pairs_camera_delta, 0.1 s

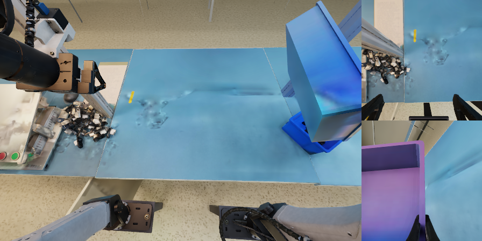R 387 -63 398, -52 -56 65, 51 40 76, 7. L -229 -84 334, 5 0 100, 100 4 -5, 93. Camera 566, -3 -48 -88

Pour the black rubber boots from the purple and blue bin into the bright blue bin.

R: position x=-26 y=-14 z=+27 rotation rx=+4.3 ry=+14.1 rz=-21.4 grip=-7 | L: position x=+0 y=+0 z=+0
